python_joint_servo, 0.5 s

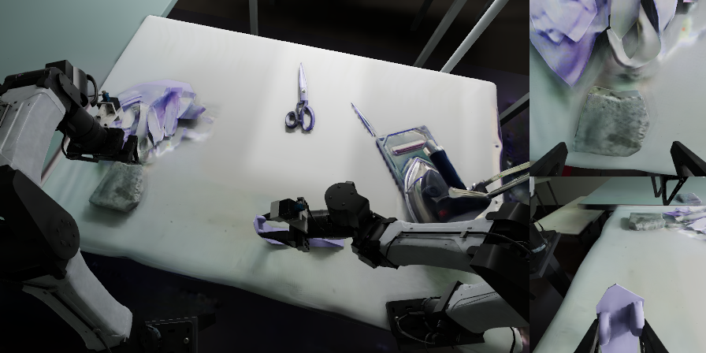R joints 45 99 29 47 -35 -11, 210 38 84, 12 94 -33, 99 -15 -7, 36. L joints 10 121 105 -74 0 19, 400 379 92, -1 0 -100, -16 -99 0, 94. Camera 68 54 701, 39 -3 -92, -9 -100 0
right.servo_j([0.791, 1.734, 0.502, 0.812, -0.617, -0.189])
right.gripper.move(0.036)
left.servo_j([0.172, 2.118, 1.831, -1.299, 0.003, 0.331])
left.gripper.move(0.094)

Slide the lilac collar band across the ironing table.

right.servo_j([0.753, 1.855, 0.442, 1.272, -0.692, -0.085])
right.gripper.move(0.025)
